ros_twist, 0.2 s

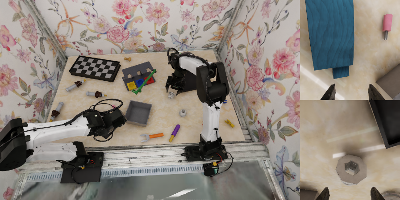R 349 -177 57, -11 17 -98, -34 -93 -12, 54. L 157 167 60, 46 6 -89, 67 -68 30, 44. Camera -183 -39 834, 53 0 -85, -5 -100 -3

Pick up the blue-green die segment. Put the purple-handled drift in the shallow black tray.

right_twist: {linear: {x: -0.142, y: -0.002, z: 0.022}, angular: {x: 0.23, y: -0.24, z: 1.37}}
right_gripper: {position: 0.054}
left_twist: {linear: {x: 0.000, y: 0.000, z: 0.000}, angular: {x: -0.01, y: 0.00, z: 0.01}}
left_gripper: {position: 0.044}
